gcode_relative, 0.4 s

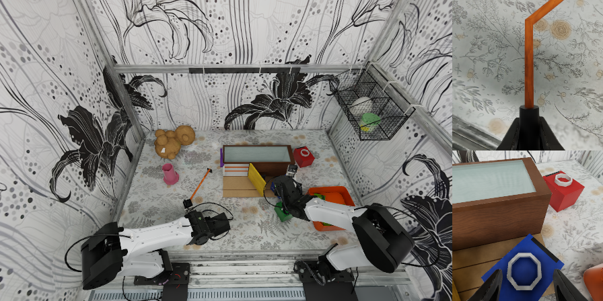R 334 -210 102, 82 -22 -53, -26 -97 1, 56. L 147 189 79, 44 22 -87, 41 -91 -2, 17. Camera -146 69 908, 64 -1 -77, -2 -100 0

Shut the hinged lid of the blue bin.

T1 G91 G1 X0.2 Y0.6 Z0.3 A0.0 B0.0 C0.0 S56.6
T2 G91 G1 X0.0 Y0.0 Z0.0 A0.0 B0.0 C0.0 S0.0
